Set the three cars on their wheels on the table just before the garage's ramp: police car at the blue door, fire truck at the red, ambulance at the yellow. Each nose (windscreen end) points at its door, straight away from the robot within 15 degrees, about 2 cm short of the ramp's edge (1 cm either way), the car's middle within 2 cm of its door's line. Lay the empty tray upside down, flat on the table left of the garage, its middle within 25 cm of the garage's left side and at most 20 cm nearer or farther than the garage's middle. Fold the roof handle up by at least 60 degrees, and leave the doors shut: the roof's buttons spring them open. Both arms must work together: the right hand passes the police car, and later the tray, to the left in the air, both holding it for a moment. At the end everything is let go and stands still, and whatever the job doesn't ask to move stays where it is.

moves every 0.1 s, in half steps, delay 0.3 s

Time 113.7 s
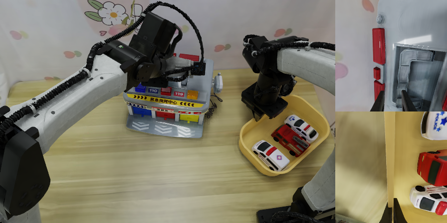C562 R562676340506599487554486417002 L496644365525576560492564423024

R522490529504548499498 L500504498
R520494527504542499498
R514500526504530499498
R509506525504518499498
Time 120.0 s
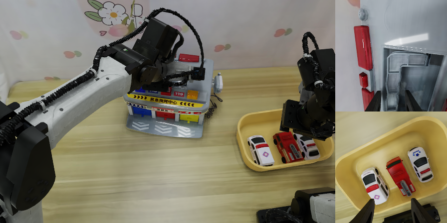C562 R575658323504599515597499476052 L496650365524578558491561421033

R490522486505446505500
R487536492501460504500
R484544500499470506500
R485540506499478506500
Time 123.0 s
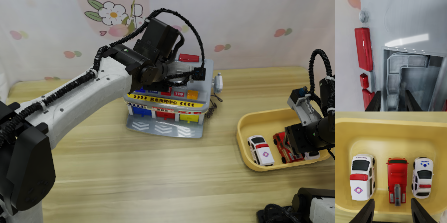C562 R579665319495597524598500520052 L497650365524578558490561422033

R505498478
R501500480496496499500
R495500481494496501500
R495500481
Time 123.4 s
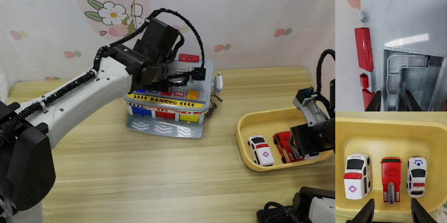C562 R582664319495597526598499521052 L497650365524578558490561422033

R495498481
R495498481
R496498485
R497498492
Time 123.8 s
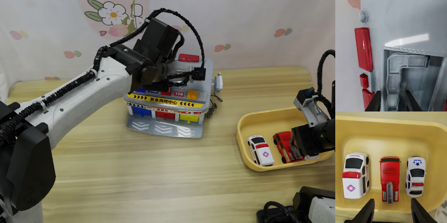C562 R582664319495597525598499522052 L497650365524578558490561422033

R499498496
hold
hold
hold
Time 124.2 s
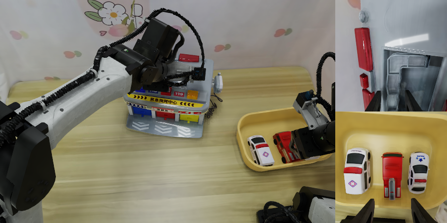C562 R581665317495597523597500522052 L497650365524578558490561422033

R499498504
R501498504
R501498504
R499498504
R499498504
R499498504
R502498502 L498504500500500500489
L496508497500500500489
L499502496500500500492
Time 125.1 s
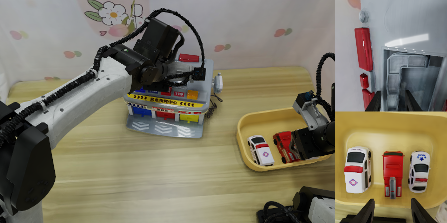C562 R581665316494597522597501522052 L497650365524578558490561422033

L501490494
L503486490
L504484484
L505482480
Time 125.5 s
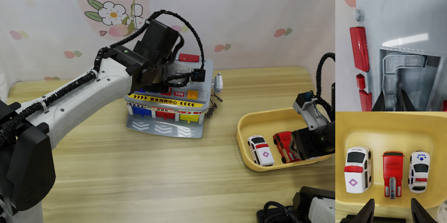C562 R581665316494597522597500522052 L496651365524578557490561421020

L505480478
L506478475
L506476469
L507476465
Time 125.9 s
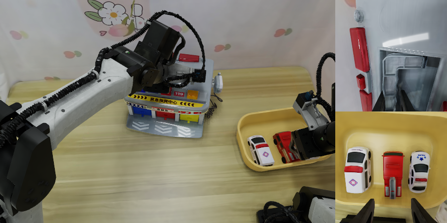C562 R581664316494597522597500522052 L497651365523578558490561422020

L507476463
L507478463
L507482463
L503484462494500497500
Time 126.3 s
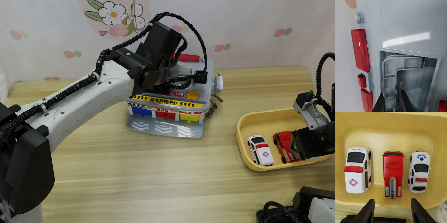C562 R581664316494597522597500522052 L497650363522577559489563423020

L504488460494500497500
L504490460494500497495
L502492458494500497495
R499524506 L501496464492500497500
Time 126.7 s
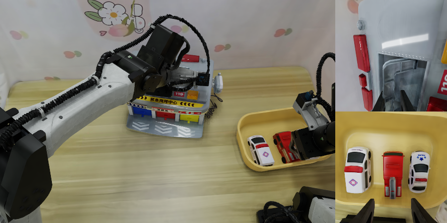C562 R581664316494597522597500522052 L498649361523577560489563423020

R497548510 L498492473494498497500
R494570511 L494482483497498495500
R494584511 L494482483
R496574518 L494482483
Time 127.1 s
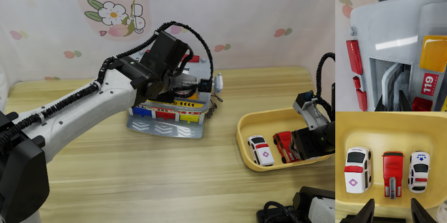C562 R581666316495597523597500522052 L499650358523578559488562423016

R497564522 L494482483
R499552522 L494484483
R497546520504502499500 L496486485
R498534514 L498488488496500499509
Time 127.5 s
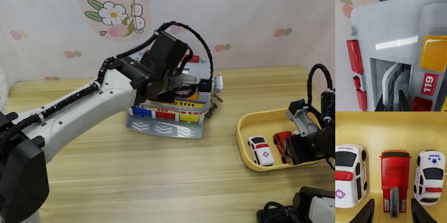C562 R580676316494598520597502522052 L499649358523577559489562422016

R497526508 L499492490498502500509
R499518504 L498484488500502500505
R498520498 L496470485
R497520495 L498472488
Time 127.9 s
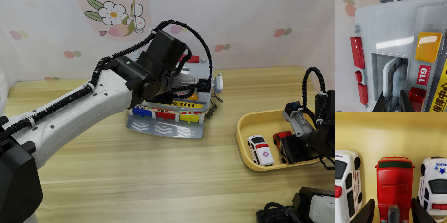C562 R580680319494597522598501522052 L498648355523579558490561421024

R497520494496500499460 L497472492
R499516494496500497460 L498476498
R501508496498502498461 L500476502
R501508494496502497461 L501468504
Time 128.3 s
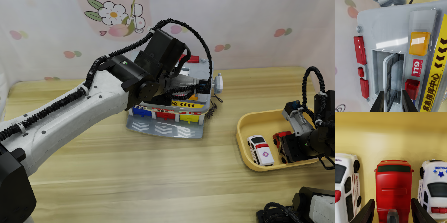C562 R580681319494597522597501522040 L497644352523579557490561421024

R501508494496502497461 L505460507505500495500
R501508492 L507452509507500493500
R501508492 L509446511509500493500
R501508490 L510450514509500493500
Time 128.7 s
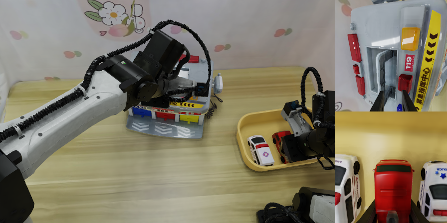C562 R580681320494597523598501522040 L496645350521581555488558419024

R501508490 L510456514509500493500
R501508490 L510464516509500495500
R501506490 L510468516509500495500
R501506490 L512468518509500493500
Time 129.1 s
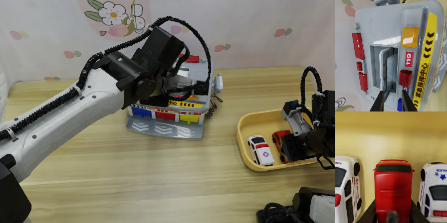C562 R580681320494597524598500522040 L496642350522581555489558419024

R501506490 L511468520511500493500
R501508490 L510472518509500495500
R501508490 L506482513506500497500
R501508490 L505490511
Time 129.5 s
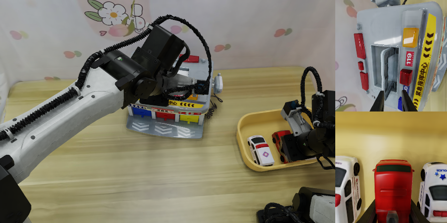C562 R580681320494597524598500522040 L496641350522581555489558419024

R501506490 L501498508
R501506490 L501500506
R501506490 L501500506
R501508490 L501500506
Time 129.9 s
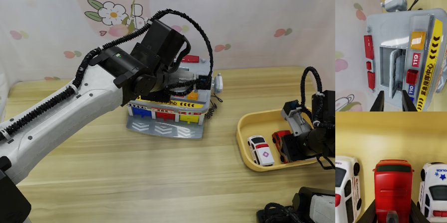C562 R580681320494597524598500522040 L497638351523579557490560421024

R499508490 L501500506
R501506490 L499502504
R501506490 L499502504
R501506490 L500504502
R501508490 L500504500
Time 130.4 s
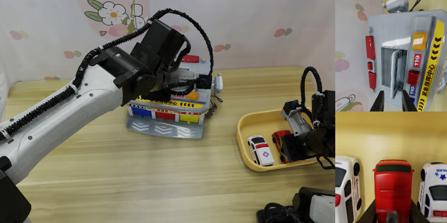C562 R580681320494597524598500522040 L497637351524578557490561421024

R499508490 L500504500
R501506490 L500504500
R498482498 L486486486500498500500
R497456504 L474468472500496498500
R497428508 L452470465499488492538
R498400514 L433478458496478485538
R500396514 L429498458492474483519
R478408501 L427514472491468481500
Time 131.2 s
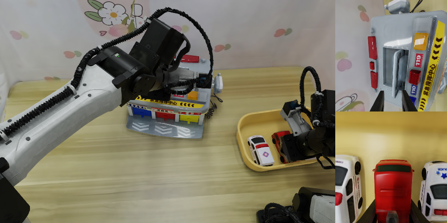C562 R579679320494598521598501522040 L496634350526576559491563423043

R453420487498502500490 L430522480491466477500
R442426484 L438522481491466475500
R435442485500512500490 L442516482494468473500
R433460487502518498490 L450510481496470471500
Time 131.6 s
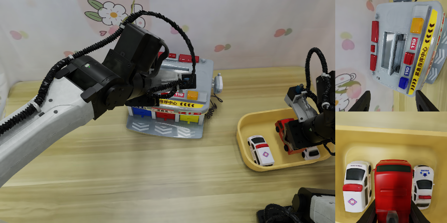C562 R575667323494597522597501524040 L486633345523576561505562421062

R427474486504520499490 L450510481496470471500
R450474493506522499490 L464510483495476477500
R452476499506524501490 L464512485495478477500
R443476502506524499490 L460514482493476475500
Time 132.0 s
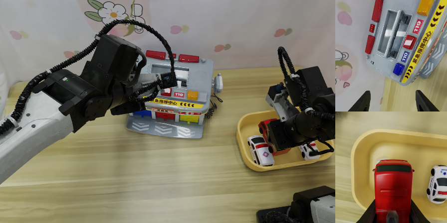C562 R564663320493598520596501526040 L477634343522574563521560423062

R425476504508518499490 L448520479494472473500
R440472510510518501490 L460514482493478477500
R441472514512522504490 L462512481495478475500
R431472517514522504490 L462514481495478475500
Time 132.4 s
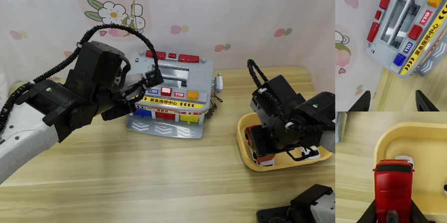C562 R552664315496598517597500523040 L470635341520573566537556426062

R411472514514516504490 L453522477494474473500
R427472518513514506490 L464518481493478477500
R426472522515518508490 L464516483493478477500
R421472519515518508490 L462518481493478475500
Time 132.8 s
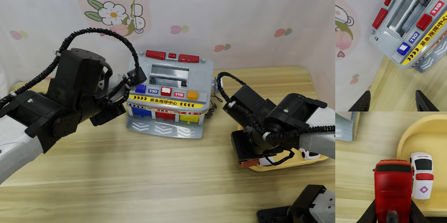C562 R542665313500599516598497519040 L463635339519571568550552431062

R401474514513514508490 L453524477494474473500
R419474517513512508490 L465520479495480477500
R421474517513514510490 L468518481495480475500
R419474515513514508490 L466518481495480475500
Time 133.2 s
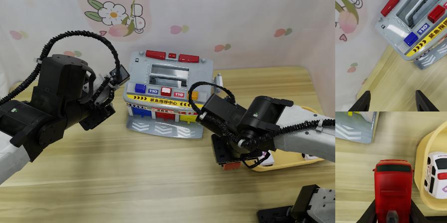C562 R531666311501598518599496515040 L455636337517570569562547437062

R404474511511514506490 L455522477494476473500
R424476511511512506490 L467520479493480477500
R426476512511512506490 L468518481495480475500
R424478509509512505490 L467522479493480475500
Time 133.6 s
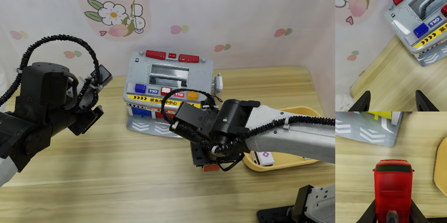C562 R520666311500598519599497511040 L450637336516569571571542443062

R408478507510510503490 L455528475494476473500
R430480506508508503490 L469522479493482477500
R438490507508510501490 L467522477493480475500
R438500511506510499490 L461524476494476471500
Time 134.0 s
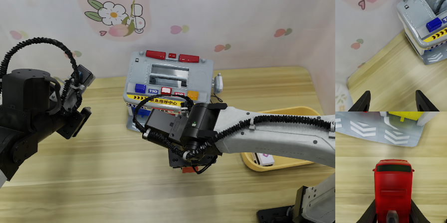C562 R505666310499598521600500507040 L441638333514568572582534453062

R438502513506508499490 L457528474492476471500
R457522518506506497490 L452528471492472469500
R480532525506504499490 L454528471493472467500
R486526530508504501490 L461532472492478471500
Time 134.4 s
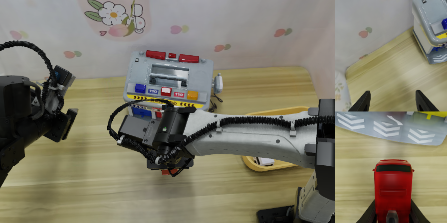C562 R494669309499598521600500504040 L433639331511567574590525464062

R488522531508502503490 L469532473492480471500
R494516525508502501490 L477530475492484473500
R498514526508502501490 L479530475491486475500
R498512526508502499490 L485528476491488477500
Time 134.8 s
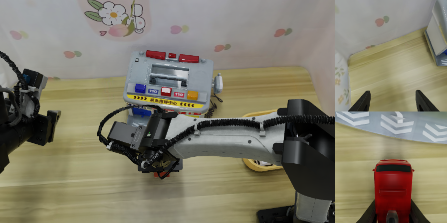C562 R492675310500598521600500503040 L424639329507566575596515478062

R500510526506502499490 L491530477491490479500
R500506526506502499490 L499532478491494481500
R503508525506502499490 L505532478490496484500
R505510525506500497490 L509530481492500487500
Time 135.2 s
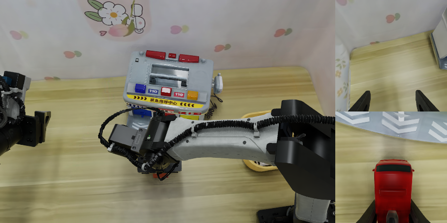C562 R491678310499598522600500503040 L419639328505565576599508486062

R505514525506500497490 L511528481491500489500
R503514525506500497490 L511528481491500489500
R503508525506500497490 L508528483491500491500
R503502525506500497490 L508524485491500491500
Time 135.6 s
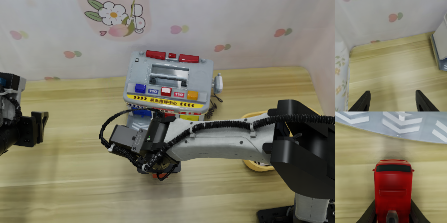C562 R491680310499598522600501502040 L419640328506565576599506487062

R503498525506500497490 L506516489493500495500
R505498523506502497490 L503508492
R505498523506502497490 L501506496
R505498523506500497490
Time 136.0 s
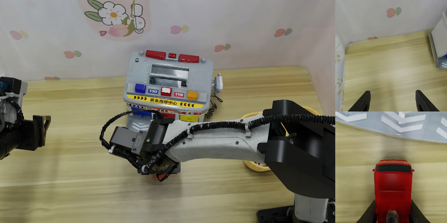C562 R491681310499598522600501502040 L419643326508567574599502487062

R503498521
R500496512
R499496506
R498496502
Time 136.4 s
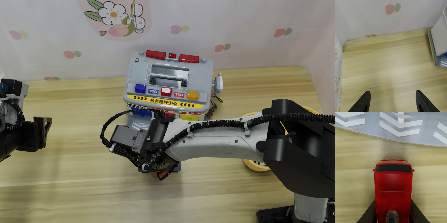C562 R492681313500597524600500501040 L420643325509568573599501487062

R498496502
R496496501
R496496499
R498496500
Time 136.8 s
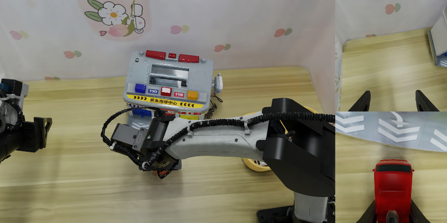C562 R492681313500597525600499502040 L420643325509568573599501487062

hold
hold
hold
hold
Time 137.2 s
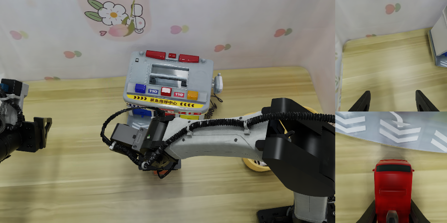C562 R491681314500597525600500502040 L420643325509568573599501487062

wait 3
R500498498498502500529
R500498498498502500529
R500500498498500500526
R505502497
R506504497
R506504497
R505504497
